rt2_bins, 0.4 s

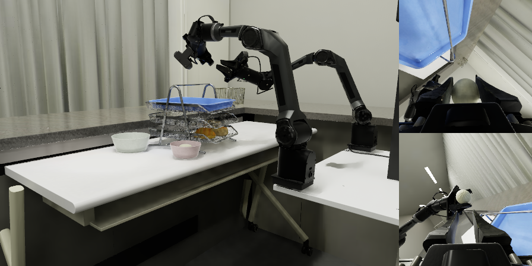R 458 47 348, 44 84 32, 80 -21 -56, 26. L 511 127 374, 62 -71 -33, 67 27 69, 50. Camera -384 1097 301, 66 -73 -18, -74 -68 0

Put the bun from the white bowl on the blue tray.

0 128 128 127 128 127 129 187 128 128 127 128 127 128 153
